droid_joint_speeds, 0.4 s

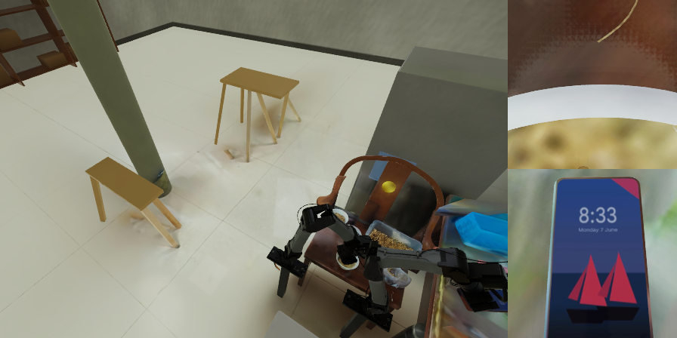R joints -81 67 96 -78 -18 -15, 90 -455 374, 40 -58 -71, -85 -53 -4, 91. L joints -56 100 54 -38 -1 -10, 173 -45 17, 8 -8 -99, -72 -69 0, 23. Camera -623 10 1265, 61 41 -67, 55 -83 0

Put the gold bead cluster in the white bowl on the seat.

[0.00, 0.00, 0.00, 0.00, 0.00, 0.00, 0.00, 0.00, 0.00, 0.00, 0.00, 0.00, 0.00, 0.63]
